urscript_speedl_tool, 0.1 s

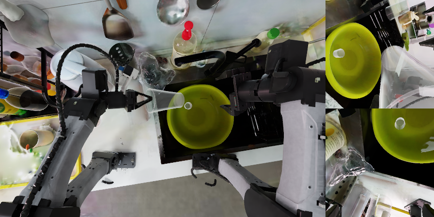R 191 482 118, -41 90 18, 21 29 -94, 92. L -59 517 105, 90 42 13, 44 -83 -34, 5. Camera 873, -2 99 13, 100 2 0

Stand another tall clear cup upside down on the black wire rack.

speedl(in_tool([-0.138, -0.008, 0.022, 0.02, -0.69, 0.17]), a=5) # right
rq_move(1) # right
speedl(in_tool([0.002, 0.007, 0.006, 0.00, 0.00, 0.00]), a=5) # left
rq_move(255) # left
